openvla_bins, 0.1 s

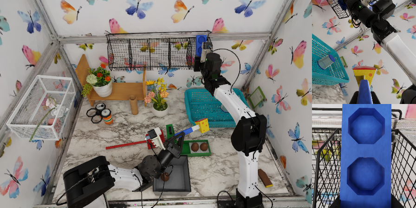R 236 -247 912, -3 -70 72, 100 -3 0, 50. L 104 130 721, 61 -73 29, 25 -17 -95, 14. Camera 886, -1 -65 -76

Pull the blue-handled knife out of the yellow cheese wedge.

128 128 128 128 128 128 22 128 128 128 128 128 128 0
